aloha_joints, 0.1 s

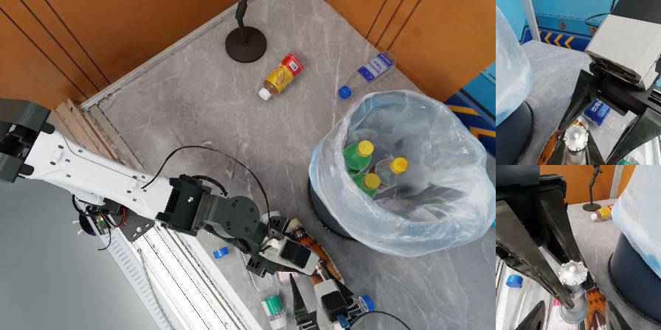R joints 23 59 18 16 -44 -17, 217 -85 143, 33 89 -31, 94 -35 0, 56. L joints -55 83 39 24 11 3, 220 -69 173, 37 -87 -32, -92 -40 2, 16. Camera 148 -1 747, 18 23 -96, 77 -63 0
[-0.965, 1.442, 0.689, 0.421, 0.192, 0.052, 0.17, 0.402, 1.024, 0.315, 0.279, -0.766, -0.303, 0.60]

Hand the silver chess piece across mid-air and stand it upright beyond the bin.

[-0.965, 1.442, 0.689, 0.421, 0.192, 0.052, 0.10, 0.452, 1.079, 0.339, 0.362, -0.687, -0.255, 0.60]
